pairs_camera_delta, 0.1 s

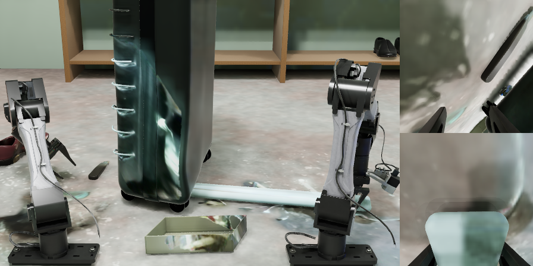R 424 191 1405, -2 96 28, -22 27 -94, 69. L -414 112 1565, 66 68 32, 65 -73 20, 53. Camera 663, 0 -94 -33

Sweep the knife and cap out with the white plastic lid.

R: position x=-3 y=+0 z=-5 rotation rx=+2.5 ry=-0.8 rz=-0.9 grip=-5 | L: position x=+0 y=+0 z=+0 rotation rx=+0.0 ry=+0.0 rz=-0.1 grip=-1
